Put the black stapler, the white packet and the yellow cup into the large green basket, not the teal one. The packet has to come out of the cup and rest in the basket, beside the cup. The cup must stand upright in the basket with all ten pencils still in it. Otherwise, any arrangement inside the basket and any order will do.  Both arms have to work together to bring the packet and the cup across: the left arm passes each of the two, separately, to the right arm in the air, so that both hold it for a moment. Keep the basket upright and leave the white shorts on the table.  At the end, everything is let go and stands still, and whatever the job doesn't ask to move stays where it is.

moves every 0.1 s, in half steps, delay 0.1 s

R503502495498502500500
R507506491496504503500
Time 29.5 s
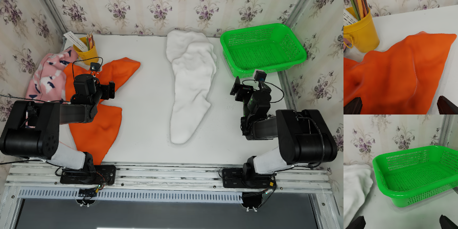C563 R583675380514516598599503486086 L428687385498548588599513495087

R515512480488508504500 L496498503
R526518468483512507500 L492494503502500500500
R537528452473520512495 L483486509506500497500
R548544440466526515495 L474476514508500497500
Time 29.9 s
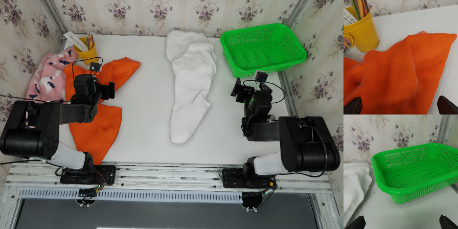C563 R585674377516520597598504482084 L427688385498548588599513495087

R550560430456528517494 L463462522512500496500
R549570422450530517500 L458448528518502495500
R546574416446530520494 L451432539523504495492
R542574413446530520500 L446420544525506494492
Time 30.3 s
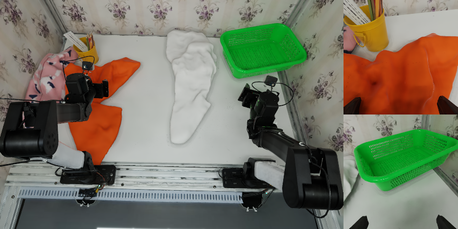C563 R592678368526536589595507469077 L418685387496546589600509500083

R531558435458522514500 L465428539523508495500
R527544435462522514500 L465428539524508497500
R526536431462524514500 L461432538523510495500
R524520444471522512500 L467440535522508497500
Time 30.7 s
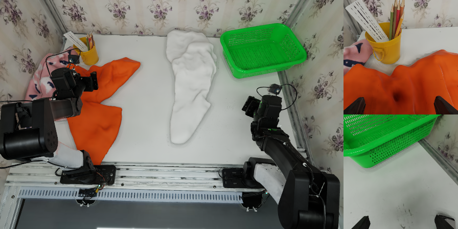C563 R596685357532555577591506458075 L410678391498539592600505500079

R525518438469524513495 L457432539524506497493
R522522432468524513495 L461430538524508497493
R519516437471522510500 L467434535524508497500
R518516441473520510500 L464434532524506497500
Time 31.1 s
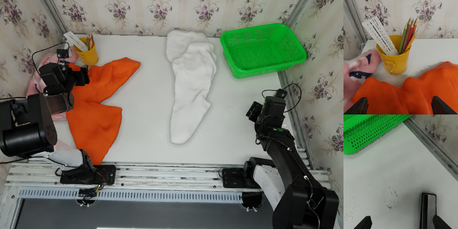C563 R599688349536566566586505449071 L402672395498532595600502501073

R516518445475520510500 L474442528520506497500
R515518449477518507500 L474444528520506497500
R511508462485514506500 L479450523518504499500
R510506470488512504500 L483454521516504500500
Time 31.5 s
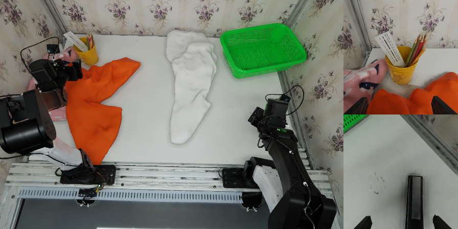C563 R600692341537576554582502443071 L397667398500527596600500500073

R511504478492512503500 L486458518514504498500
R510502482494510503500 L485456518514504500500
R510502484494510501500 L485458518514502500500
R508500489496508501500 L488464516512502500500
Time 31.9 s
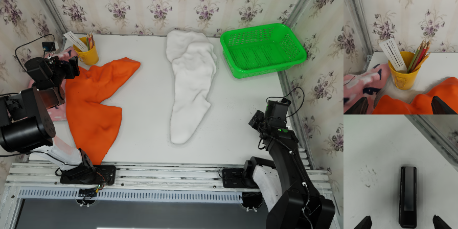C563 R601693339537578551580501440071 L396665399500525597600499500073

R507504491496508501500 L488464516512502500500
R509506493498508500500 L488464516512502500500
R509508495498508500500 L488464514512502500500
R507506495498506500500 L492466513512502502500
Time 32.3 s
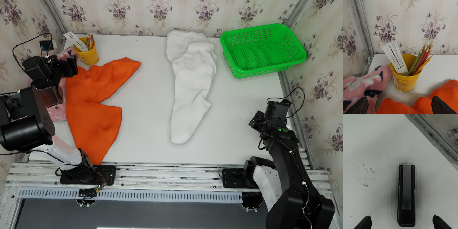C563 R602694338537578550579501439071 L394664400500524597600498500073

R505504495 L496470511510504503500
R505502495 L496470511510502503500
R505502495 L496470511510502503500
R505502495 L496470511510502503500
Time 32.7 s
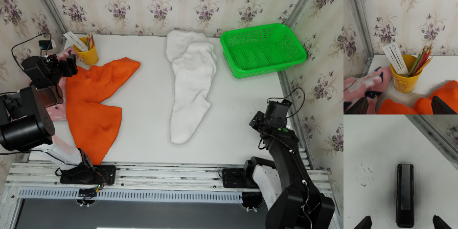C563 R602694338537579549579501439071 L394664400501523597600498500073

R504502497 L496474511508502503500
L497484507506502501500
L498494502
hold
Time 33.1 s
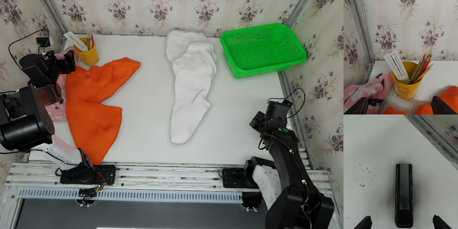C563 R602694338538579549578501438071 L394660401501519598600499499073

hold
hold
hold
R502506502
R507514505500502500500
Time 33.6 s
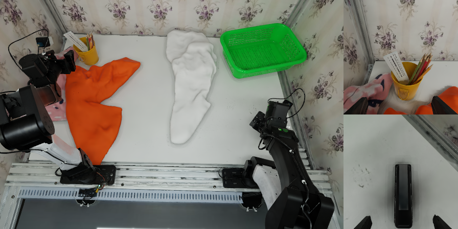C563 R602694338538578549578501437071 L394660401502519598600499498073

R516532516
R522546525
R525546533
R522534543508496497500
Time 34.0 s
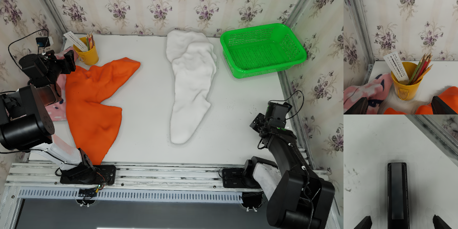C563 R606703338539582542575498434071 L394660401502519598600499498073

R517512546512494496500
R510498543514492496500
R505492532512492498479 L500504502
R501494522508494499479 L501504506500498498500
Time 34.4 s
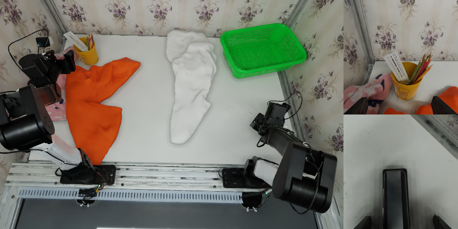C563 R608706342541580545575499434061 L393660401502519598600499498073

R498498514504494499460 L498508516501494494500
R495502509500494500460 L498506527503492492500
R495502507500494500464 L492506542506488487500
R497504505500494500469 L494502553510486486500
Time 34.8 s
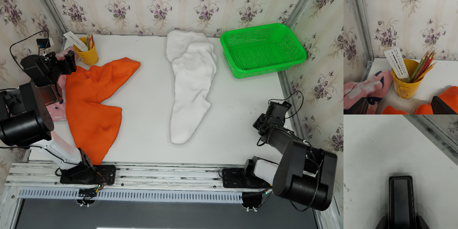C563 R609706343541579546575500434031 L393664404500521598600494501073

R497504505498494502469 L493500562514484482500
R497504505498494502469 L491500566513480480500
R496494503 L490498568515478480500
R496482503 L488496568515476478500
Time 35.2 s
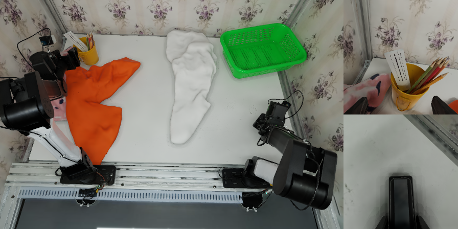C563 R609706344540578547576500435031 L392668414496518598598484507073

R497452507 L487496561515478480500
R498424512 L487496552514480482500
R503412518 L490494540512482486500
R503408522 L492492531509486491500
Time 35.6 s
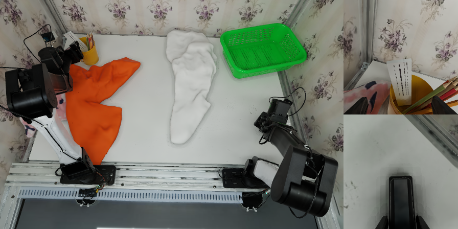C563 R608698345539579547577500436031 L390671422489515598595474515073

R500420516 L495492523507490493500
R498428512 L497492519507492495500
R500432512 L500494516505492495500
R500436512 L502496516506494497500
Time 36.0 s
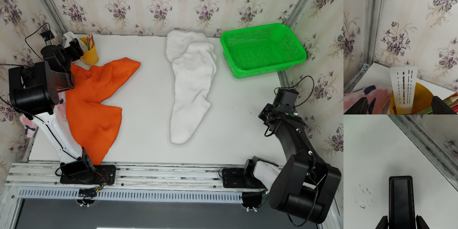C563 R608690347538581546578499437031 L389671425485514598594470518073

R502446512506504497490 L504494514504494497500
R502450512508504497490 L504492512504496499500
R504450512508504497490 L503492510
R506448513509506495490 L503494510
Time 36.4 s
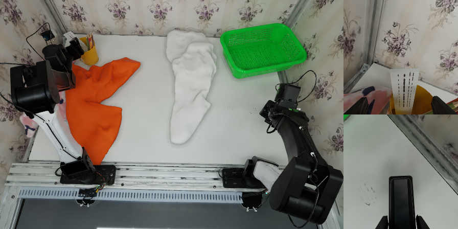C563 R608687347536582544578499437031 L389671426484513598593469519073

R507444517509504495490 L503496510502496500500
R507444517511504494490 L505498509
R509446517509506495490 L505496509
R508452515509506495490 L505498509
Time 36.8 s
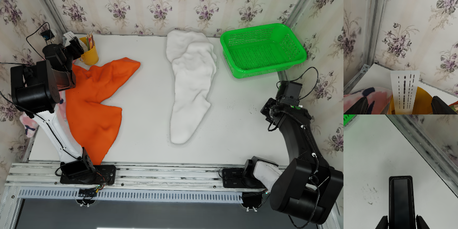C563 R608684348537582544578499438031 L389671427484513598593468520073

R508458513509506495490 L505498507
R508466511509506495490 L505498505
R507468509510504497490 L505498505
R508466511510504497490 L505498505
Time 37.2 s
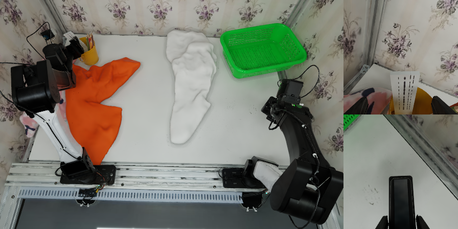C563 R608682348537582544578499437031 L389671427483513598593468520073

R508466511510504497490 L505498505
R508468511510504497490 L503498504
R505476507508504497490
R503488504
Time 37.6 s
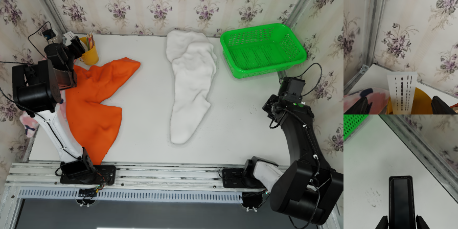C563 R608679349539580547577500436031 L390671428483513598593468521073

hold
hold
hold
hold
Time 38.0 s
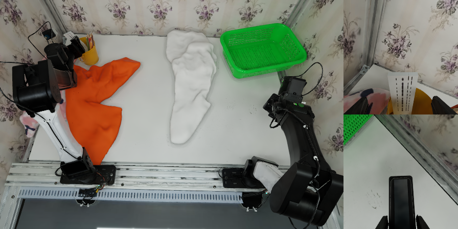C563 R609678349539579547576500435031 L390671428482512598593468521073

R501498510500498500490 L501500506
R505496518500496500490 L500500512502502500500
R510488543500492500490 L500502526
R518484566500488500490 L499504536
R520478584500484500490 L501504534
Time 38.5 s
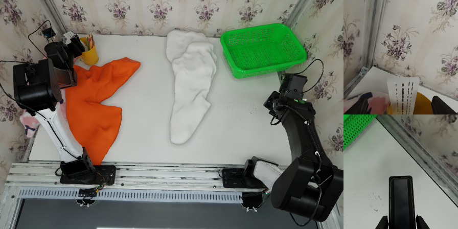C563 R610677354539580546577499436031 L389670431483510598593468520073

R522474592504480499490 L502508528
R521474590504480499490 L499514522
R523476590504478499490 L498518514493500497500
R521480590502478500490 L499520508493500497500
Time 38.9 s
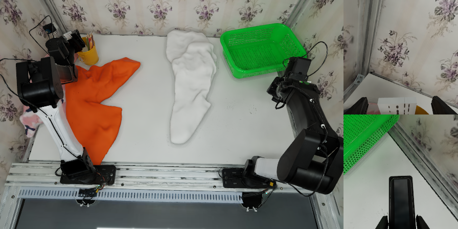C563 R613672368535580549582499442031 L389669436483508598593469518073

R521482590502478500490 L501520504493500497500
R513490563502482502490 L501518504493500497500
R515492562502482502490 L500516502493500497484
R516494566500482502490 L502516502493500497484
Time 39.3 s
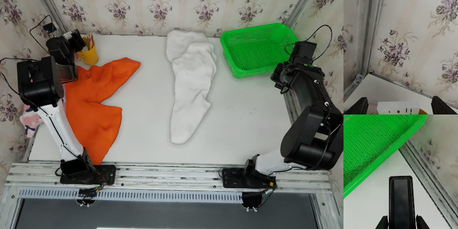C563 R616669380532579553586500448031 L389669437483508598593468518065

R522492584498480502490 L502516500494500499491
R515498560498482502490 L502516500494500499500
R512504557496482503490 L500516500494500499460
R513506559496482503490 L500514500494500499460
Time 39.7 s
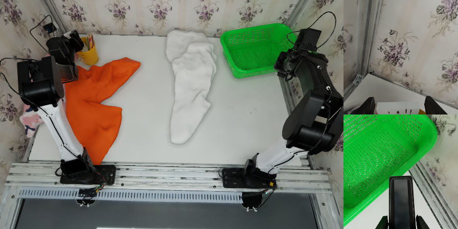C563 R619666392529578555589500454031 L389670437483508598593468519037

R519504578496480503490 L500512502494500499463
R514508557496484503490 L500512500496500499464
R514514553496482503490 L500512500496500499464
R514516557495482505490 L500510500496500499464
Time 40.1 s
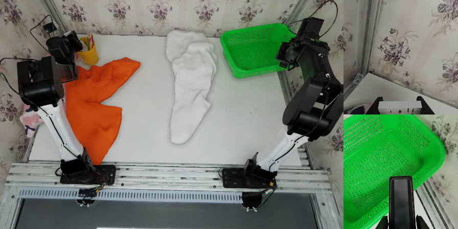C563 R622665403526578557591499459031 L389670437483509598593468519036

R519516578497480505490 L500510500
R520524584497478505490 L500510500
R518532578495476505490 L500510500
R516536570493478505490 L502510500
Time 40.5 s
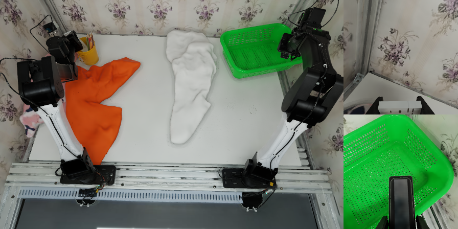C563 R626665417522577559594499466031 L389670437483509598593468519036

R516546566495478505490 L502504500
R515558564495478505490 L502496500
R512562553493478505490 L502492500
R511576549493480505490 L502466500
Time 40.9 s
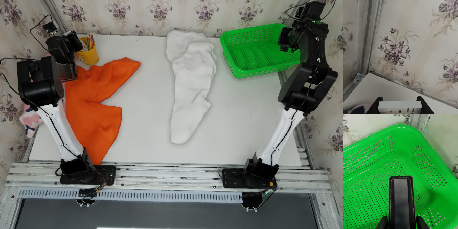C563 R629669430518577561596499473031 L388670438483510598593468520036

R508586543493482505490 L502440498
R507584535495484505490 L502426498
R506590529495486505490 L501398496
R506590525497490505490 L502366498510500503490
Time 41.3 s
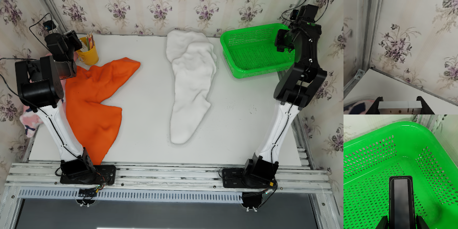C563 R630680436515579559597499478031 L388670438483518597592467522036

R506588527501490504490 L502340498515500504490
R505562523503492504490 L502356498519500505490
R507558523505492503490 L501356496517500506490
R507558523507494503490 L501364494515500504490
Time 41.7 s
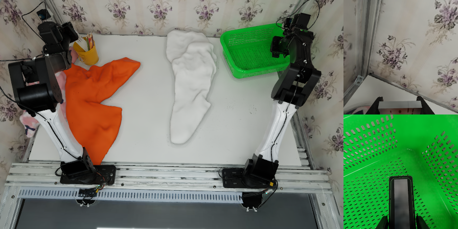C563 R631691438513581557598499479031 L388657439483517597592467522036

R508564527507494503490 L501356492513500504490
R507566521505494503490 L501342490517500506490
R506564515503494504490 L502342488519500505490
R504552512503494504490 L502358488517500506490
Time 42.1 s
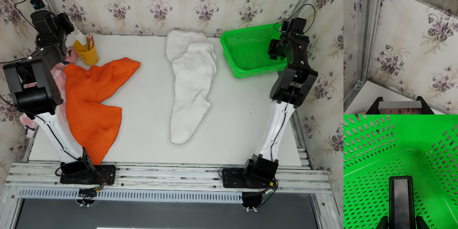C563 R631698441513581558598499479031 L388645439483518597592467522036

R503538510505494503490 L502380488515500504490
R505534507505494503490 L504394487515500504490
R505538503503494504490 L504404485515500504490
R502546500499494504490 L504402485517500506490
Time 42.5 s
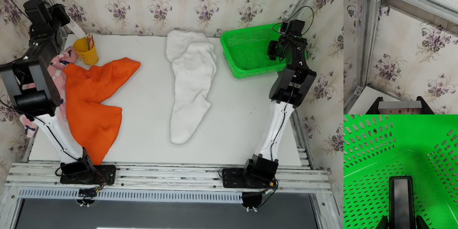C563 R632698442514579560598499479031 L388640440484520597592467522036

R500550498497494507490 L504396485519500505490
R499552496497494507490 L504388485521500505490
R500550498497494507490 L504386485521500507490
R500544498499494504490 L504386483521500507490
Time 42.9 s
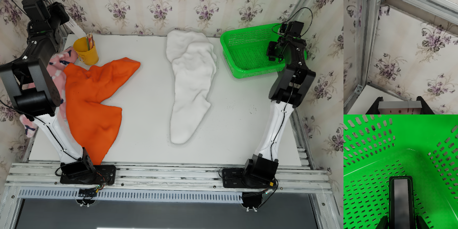C563 R632701442514579559598499479031 L388638440484521596592467523036

R502540498499494504490 L504392483521500507490
R502540498499494504490 L504398483521500507490
R501540496499494504490 L504404483523500507490
R499542496499494504490 L504406483523500507490
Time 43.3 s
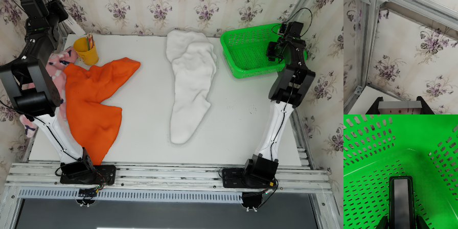C563 R632701443514579560598499479031 L388636440484521596592467523036

R501542496497494505490 L504406483523500507490
R501540494497494505490 L504406483523500507490
R501536494497494505490 L504412485521500507490
R501534496499494504490 L503434492517500506490
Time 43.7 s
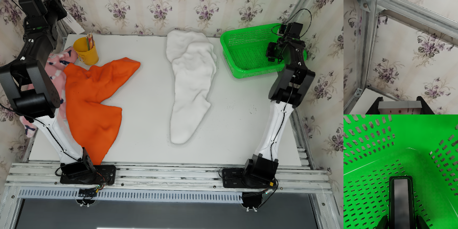C563 R632702443514579560598499479031 L388629438483516597592467521036

R497532496499494504490 L500464498510500503490
R497528496499496504490 L498494502
R499518496 L499512504
R499512496 L499514504
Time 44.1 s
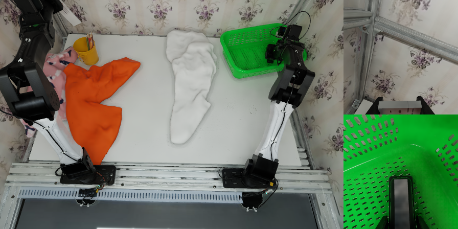C563 R632705443511579561598500481031 L389623438483510598593468519036

R497512494 L499514504
R497512494 L499514504
R497512492 L499514504
R497512492494500503490 L499514504
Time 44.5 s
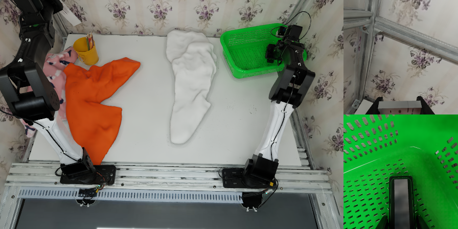C563 R632705443511578562598500482031 L389623438483510598593468519036

R497512492494500503490 L499514504
R497512492494500503490 L501512504
R497512492494500503490 L499512504
R497510492 L498512502
R497510492 L500510502
R497510492 L500506500
R499510494
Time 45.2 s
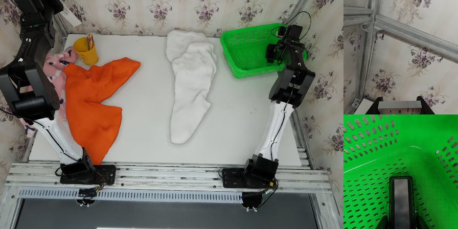C563 R632705443511578561598501482031 L388624438483511598593468519037

R499508494
R499508494
R499508496
R499508496
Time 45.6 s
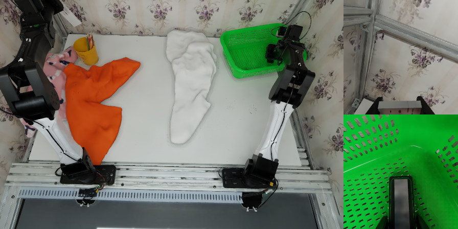C563 R632705443510578561598501482031 L388624438483511598593468519037

R500506498
R500506498498500500526 L508500499500502498490
R500504498498500498526 L516496496497506496490
R500502498500500498523 L537488491495514491490
R503492504 L559480485492520487490
R505486503 L582468478491528481490
